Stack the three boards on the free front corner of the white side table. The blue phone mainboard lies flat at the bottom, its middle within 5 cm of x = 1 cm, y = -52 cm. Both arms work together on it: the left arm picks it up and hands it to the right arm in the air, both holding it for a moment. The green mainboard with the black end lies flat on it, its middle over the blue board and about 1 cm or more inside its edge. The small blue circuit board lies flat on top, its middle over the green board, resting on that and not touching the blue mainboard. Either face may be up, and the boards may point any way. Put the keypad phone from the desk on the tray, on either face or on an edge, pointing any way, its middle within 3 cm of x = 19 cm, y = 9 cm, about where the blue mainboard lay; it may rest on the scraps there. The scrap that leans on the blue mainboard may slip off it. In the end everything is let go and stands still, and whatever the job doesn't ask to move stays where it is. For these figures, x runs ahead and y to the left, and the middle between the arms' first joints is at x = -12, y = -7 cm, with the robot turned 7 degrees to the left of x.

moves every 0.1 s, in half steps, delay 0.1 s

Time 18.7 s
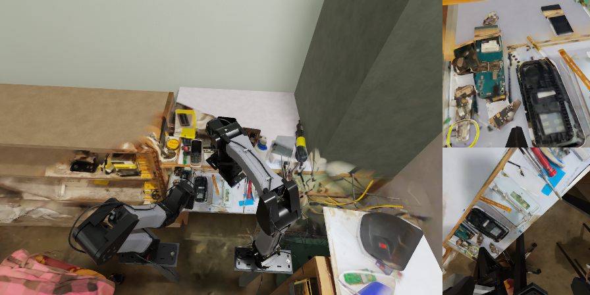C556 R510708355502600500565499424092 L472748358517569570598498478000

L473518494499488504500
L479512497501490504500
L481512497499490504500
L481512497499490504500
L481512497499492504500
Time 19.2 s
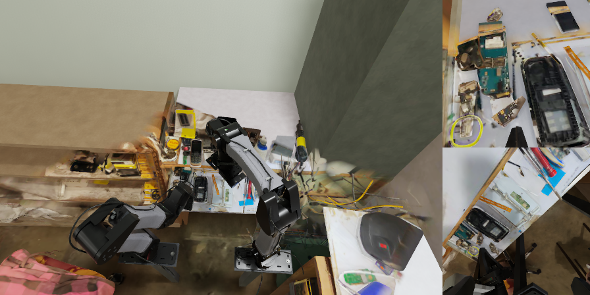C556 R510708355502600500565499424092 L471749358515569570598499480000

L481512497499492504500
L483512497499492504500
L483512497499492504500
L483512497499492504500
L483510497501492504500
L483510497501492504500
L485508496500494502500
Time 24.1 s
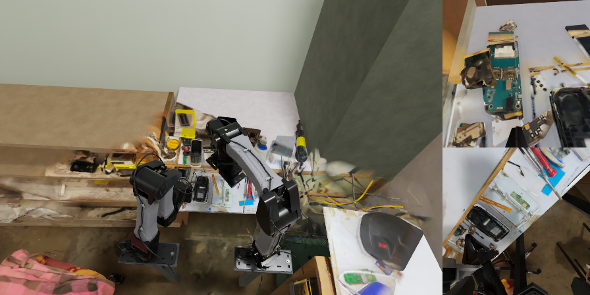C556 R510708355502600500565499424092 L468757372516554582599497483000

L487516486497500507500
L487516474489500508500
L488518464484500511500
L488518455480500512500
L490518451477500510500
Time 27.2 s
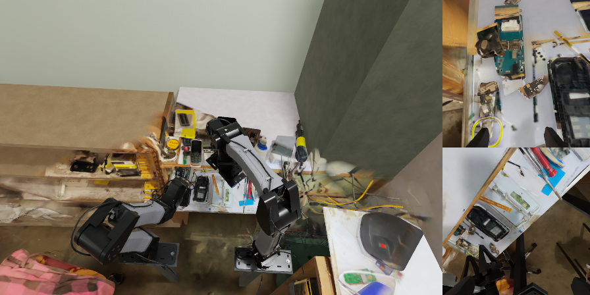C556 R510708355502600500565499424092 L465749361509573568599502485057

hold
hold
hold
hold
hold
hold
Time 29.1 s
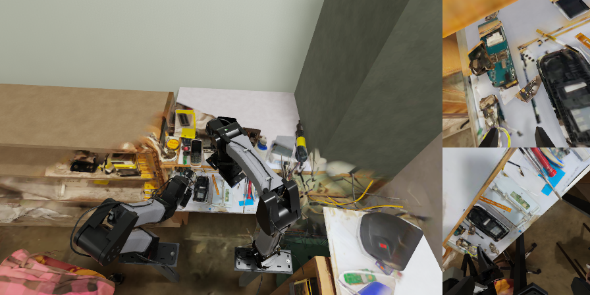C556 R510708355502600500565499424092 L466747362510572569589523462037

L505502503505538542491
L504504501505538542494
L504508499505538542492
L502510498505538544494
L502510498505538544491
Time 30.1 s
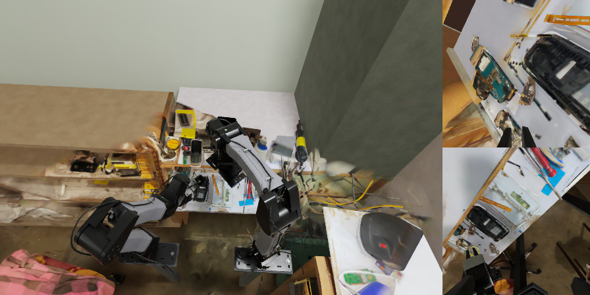C556 R510708355502600500565499424092 L467746364512571569553554435010

L512498510511538539500
L513498514513538538500
L518502521512538536495
L521506527514540536495
L522512533514540536500
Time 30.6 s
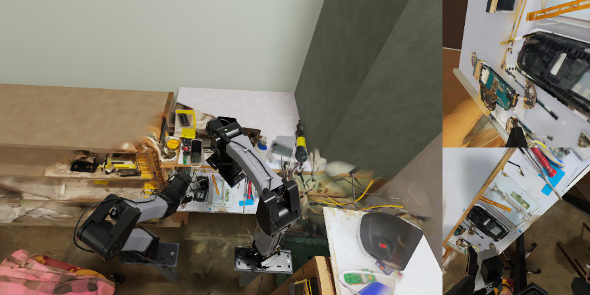C556 R510708355502600500565499424092 L468745366513571569527565429000

L522514535514538534500
L519508529513530526500
L517506528512526522500
L512506524512522520500
L510512523510522521500
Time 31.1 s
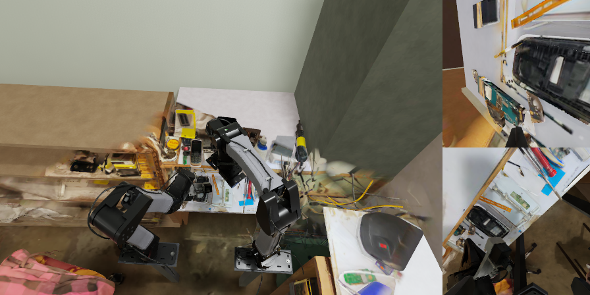C556 R510708355502600500565499424092 L471748370513570570504570429000

L507512519507518517500
L505512515505514515500
L502514512502510512500
L499520508500508512500
L499520504500506510500
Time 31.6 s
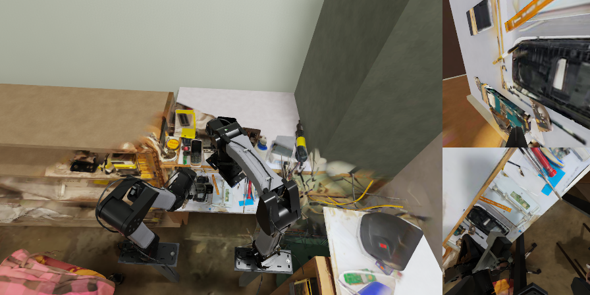C556 R510708355502600500565499424092 L472749373513570570493571430000

L501516504499506508500
L501510504501506506500
L501508504503504506500
L500510502501504506500
L500510500501504506500
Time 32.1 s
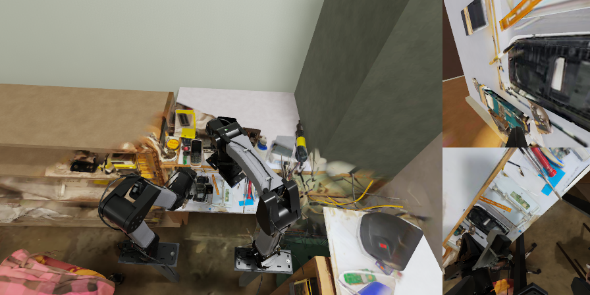C556 R510708355502600500565499424092 L472750373512571570491571430000

L500512500501504506500
L500512500501504506500
L500512500501504506500
L500510500501504506500
L500510500501504506500
L500508500
L500506500
L500506500
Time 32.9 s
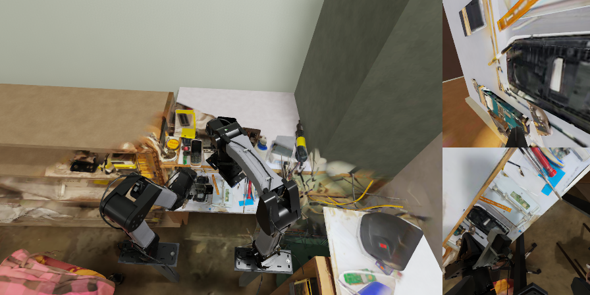C556 R510708355502600500565499424092 L472751374512571570490571430000

L500506498
L500504498
L500506498
L500506498
L500506498
L500506498
L500506498
L500506498
L500504498
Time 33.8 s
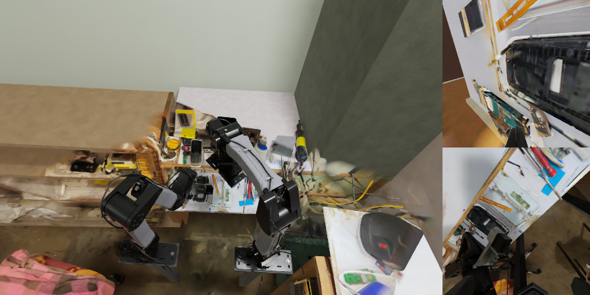C556 R510708355502600500565499424092 L472751374512571570489571430000

hold
hold
hold
L503504504504500497500
L506506509507500495500
L505514507506500497500
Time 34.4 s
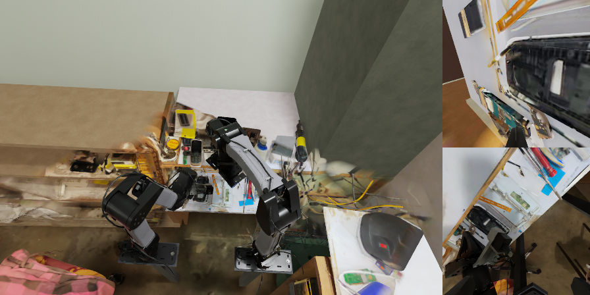C556 R510708355502600500565499424092 L472751374513570570489571431000

L500518502
L497520494
L494522487502498498500
L490526479500498500500
L490530475498498500500
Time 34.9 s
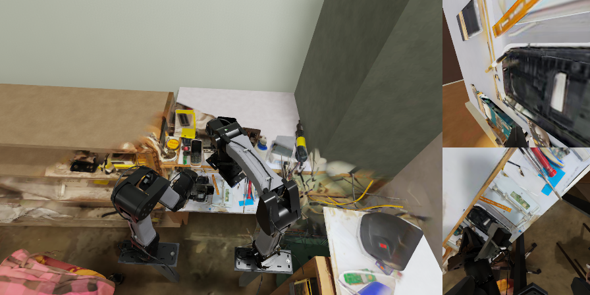C556 R510708355502600500565499424092 L473755375514568572489573433000

L487528474494498503500
L487526472490498504500
L481524459485498507500
L475526447483498507500
L469526436481498507500
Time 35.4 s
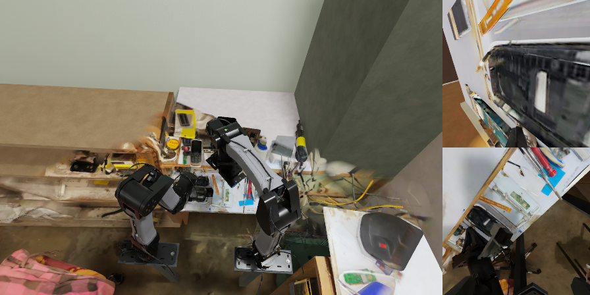C556 R510708355502600500565499424092 L472757374514568572489573432000

L466526429477498508500
L465526427477498508500
L465526427475496506500
L465528427477496506500
L465526427477496506500
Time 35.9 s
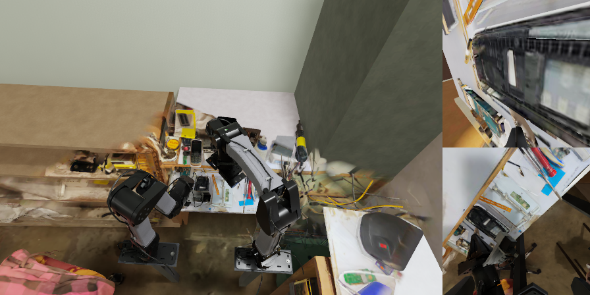C556 R510708355502600500565499424092 L469757368513571569488570430000

L465526427477498506500
L465526427477498506500
L471526438477498506500
L476526441479498506500
L478526443478498504500
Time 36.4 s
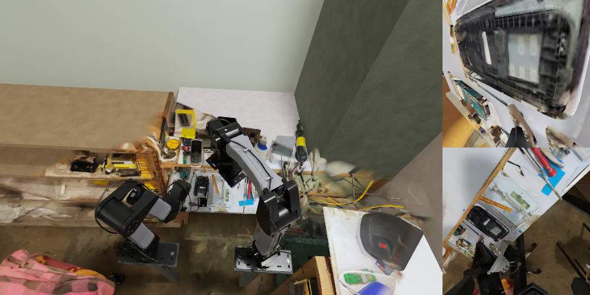C556 R510708355502600500565499424092 L465757362511574566487567427000

L478526441480498503500
L476526443480498503500
L479520445482498503500
L479514447486498502500
L482516452486500500500
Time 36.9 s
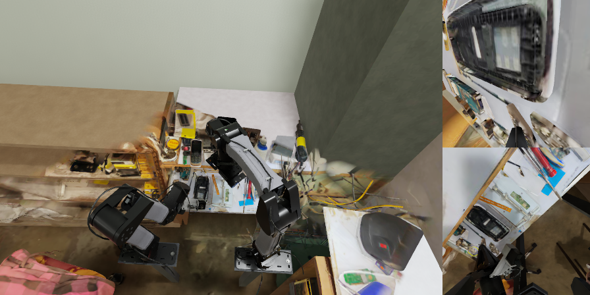C556 R510708355502600500565499424092 L464757358510576564487565425000

L486516462488498500500
L489516469488498500500
L489516473490498500500
L489514473490498500500
L489514473490498500500
L489516473490498500500
L489514473490498500500
L489514473490498500500
L489516473490498500500
L489516473490498500500
L489514473490498500500
L491514473490498500500
L489514473490498500500
L489514473490498500500
L491514473490498500500
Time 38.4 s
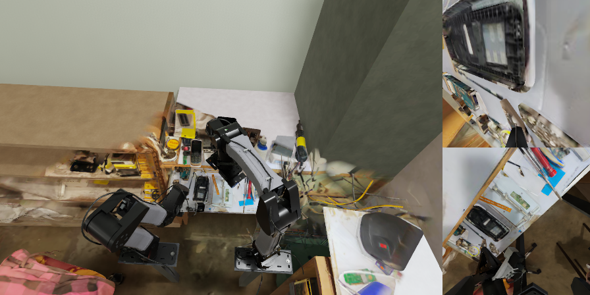C556 R510708355502600500565499424092 L463757356510577563486564424000

L491514473490498500500
L491514473490498500500
L491514473490498500500
L489514473490498500500
L492514475490498500500
L493514481492500501500
L495514483492500501500
L495514483492500501500
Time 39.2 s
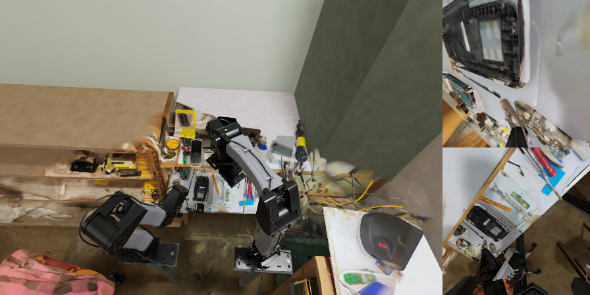C556 R510708355502600500565499424092 L462757355510578562487563424000

L495514483492500501500
L491522473486502502500
L488530464478502504500
L483530458481502505500
L478528455483500505500
L476526451483500505500
L473526450485500505500
L476528451483502507500
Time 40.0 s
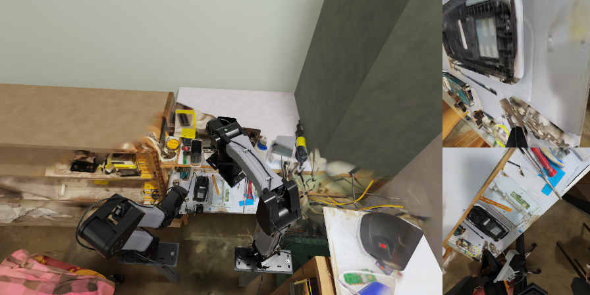C556 R510708355502600500565499424092 L462757353510578562488563423000

L480530455481504507500
L484522462479504508500
L485514468477504510500
L487506474479504510500
L491496483481504509500
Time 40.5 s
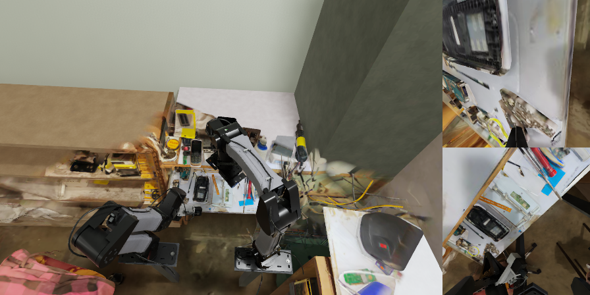C556 R510708355502600500565499424092 L460757351510580560487560421000

L493482493485504507500
L496468503490504504500
L509450527502504500500
L517438544512506496500
L520446558519506495500
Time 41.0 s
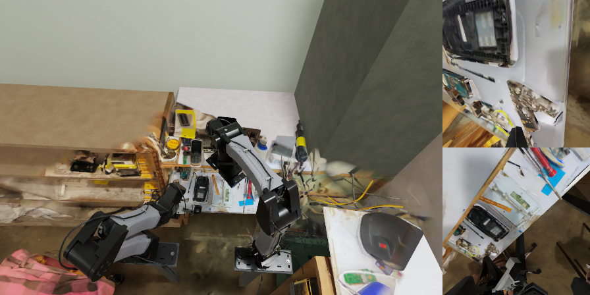C556 R510708355502600500565499424092 L460752351509582556486557419000

L519452568523504494500
L518464572525504494500
L519466580529504493500
L522466584531504491500
L522464585531504491500
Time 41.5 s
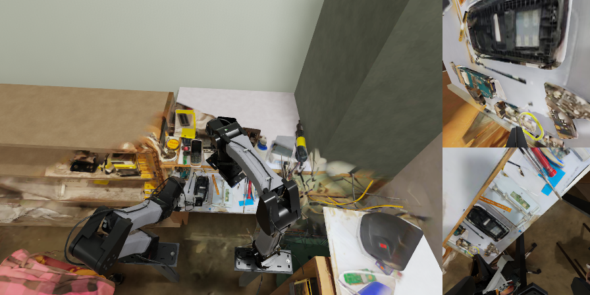C556 R510708355502600500565499424092 L461749359510577562486563424000

L522466584531504491500
L522466584531504491500
L521468580529504491500
L521470576529504491500
L520472572527504493500
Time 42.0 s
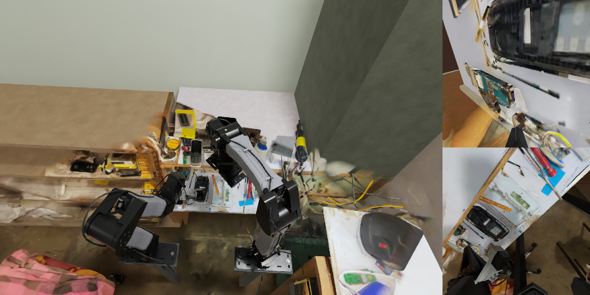C556 R510708355502600500565499424092 L462750368511572569488570430000

L518476570527504493500
L517476568525502494500
L515474564525502494500
L514472557523502494500
L510478549519502495500
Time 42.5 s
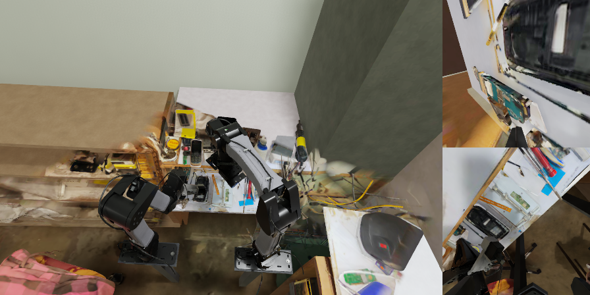C556 R510708355502600500565499424092 L464751375513566574489575435000

L507486541513502496500
L504492538512500496500
L504494534510500498500
L503492532510500498500
L503488530510500498500
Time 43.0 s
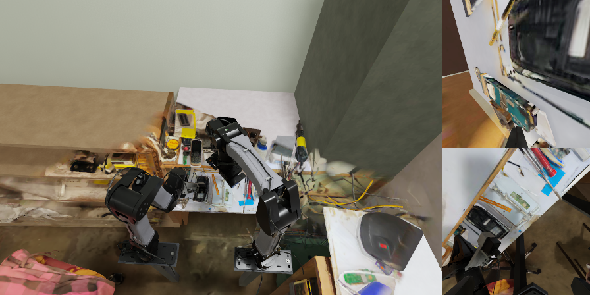C556 R510708355502600500565499424092 L464752377513565575489576436000

L503484528510500498500
L505484528510500498500
L502484526510500498500
L502486524510500498500
L502486524508500499500
L502488524508500499500
L502488522508500499500
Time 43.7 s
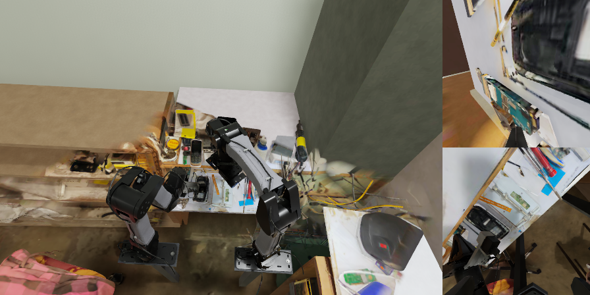C556 R510708355502600500565499424092 L464752378513564576490577437000

L502488522508500499500
L502488522508500499500
L502488522508500499500
L502488522508500499500
L501488520508502499500
L502490514
L503494508
L503498504
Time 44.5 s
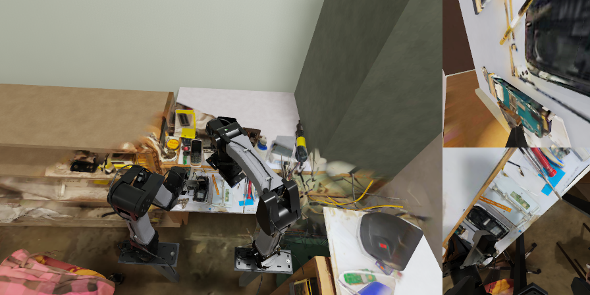C556 R510708355502600500565499424092 L464751381513562577490579439000

hold
hold
hold
L505504503
L507508505
L505514505498500498500
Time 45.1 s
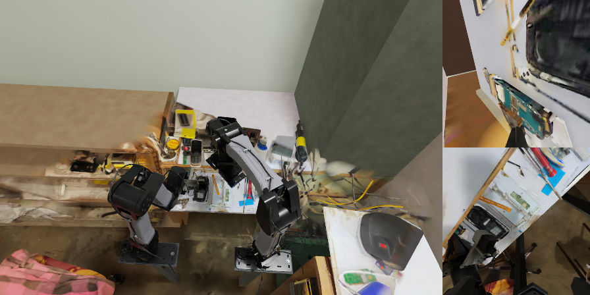C556 R510708355502600500565499424092 L464751381513562578490579439000

L503516506
L502514502
L502514498500498498500
L501512494
L500514490
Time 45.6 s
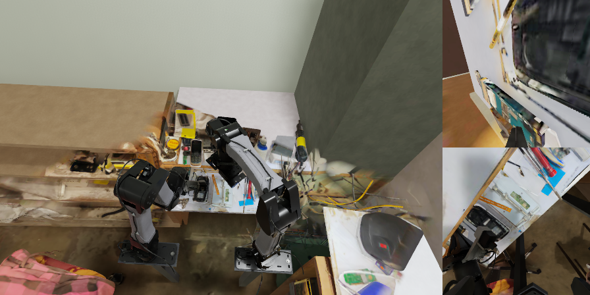C556 R510708355502600500565499424092 L465755382513563577489578438000

L499520482498498498500
L498524476494498499500
L491528469490496502500
L486532466487494504500
L488534455483492505500
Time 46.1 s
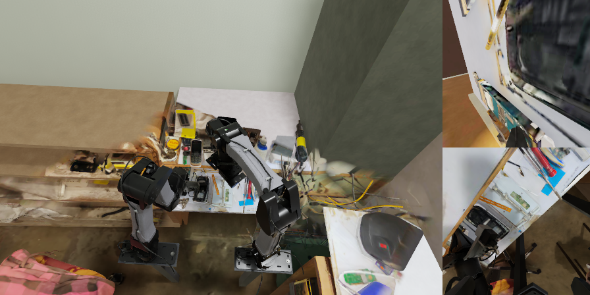C556 R510708355502600500565499424092 L465756382514562577490578439000

L491534445481490505500
L495536436479492506500
L494536428475494506500
L489536421473496509500
L484538416469496509500
